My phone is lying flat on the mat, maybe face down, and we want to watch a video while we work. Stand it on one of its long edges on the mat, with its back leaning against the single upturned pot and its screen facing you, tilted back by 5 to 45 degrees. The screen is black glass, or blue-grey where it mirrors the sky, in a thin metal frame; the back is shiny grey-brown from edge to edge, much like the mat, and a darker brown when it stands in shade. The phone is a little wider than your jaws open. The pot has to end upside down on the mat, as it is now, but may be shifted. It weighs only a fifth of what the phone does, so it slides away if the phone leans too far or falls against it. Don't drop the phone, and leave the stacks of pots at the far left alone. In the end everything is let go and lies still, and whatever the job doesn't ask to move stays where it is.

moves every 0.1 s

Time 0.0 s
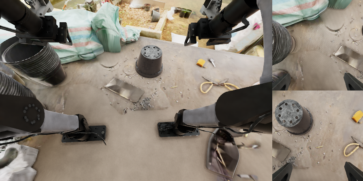C558 R565565348497589546600501505092 L430564340498588547600501504092

R493506500501497498460 L505506502499504501500
R486512499501495496460 L510511504498509503500
R476520498503492493472 L517519507498515505500
R469519498506490490493 L521521510499520507500
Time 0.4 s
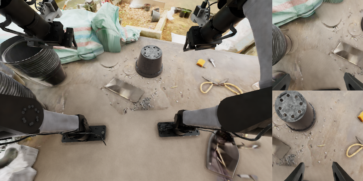C558 R560573347496590543599498514048 L434570341501591542600501495092

R479509501508493492500 L515514509501516507500
R481507503509495492500 L514511509503517508500
R480511505510495491500 L515512510503519508500
R482510503508496493500 L512509507503516507500
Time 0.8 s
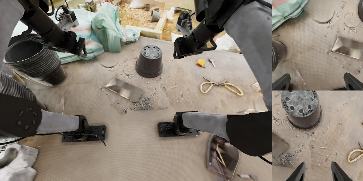C558 R551579345499589545596489526046 L440577343505592539597505477092

R479510502509495493500 L514510507503518507500
R479510504511495492500 L515513508503520508500
R483508503510496494500 L513510507503517507500
R480509502510495494500 L514512507502518507500
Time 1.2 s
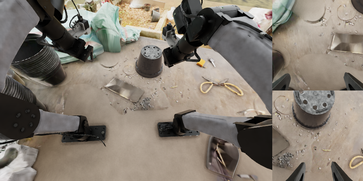C558 R543586343501588548592480535046 L445583344507593536591509460092

R479509502512495493500 L515514509503520508500
R482506501510497495500 L512512507502516506500
R481508500510496495500 L514516507501518507500
R480509501512496494500 L515518508501520507500
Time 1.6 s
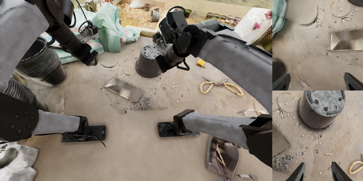C558 R536592342502585552586472542046 L449588345508593535583513445092

R474516497513493492500 L520526507499524508500
R471517495513491492500 L521529507498526509500
R474514497515493493500 L520528508499526509500
R475512497515493494500 L520527508500526508500
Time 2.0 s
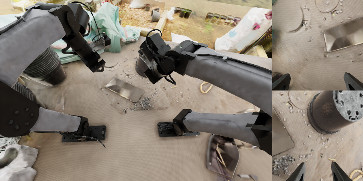C558 R526601337503581558574459553046 L456597346510595529565516426092

R476512496516493495500 L519527506500526508500
R477512495515493495500 L518527505499527508500
R478513494515493495500 L518528504499527508500
R479513494515493495500 L518528503499527508500
